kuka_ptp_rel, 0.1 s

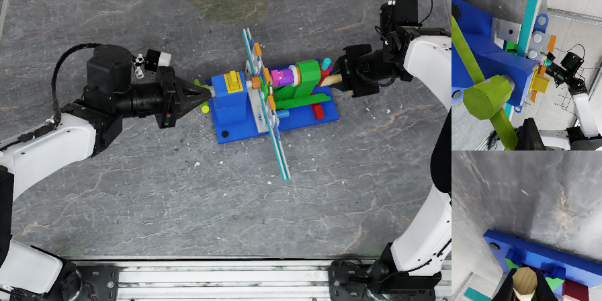R joints -1 115 79 -38 -24 76, 427 -245 49, 24 41 -88, -92 -20 -35, 21. L joints -22 95 46 17 48 -78, 339 38 150, 26 -90 -34, 31 -25 92, 0. Camera 3 6 815, 32 -1 -95, -1 -100 1

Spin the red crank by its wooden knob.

R: PTP_REL {A1 -0.37, A2 -2.55, A3 -2.16, A4 -0.74, A5 -0.05, A6 -0.29}
R: GRIP(16.1)
L: PTP_REL {A1 -0.06, A2 -0.06, A3 -0.31, A4 0.27, A5 -0.04, A6 -0.04}
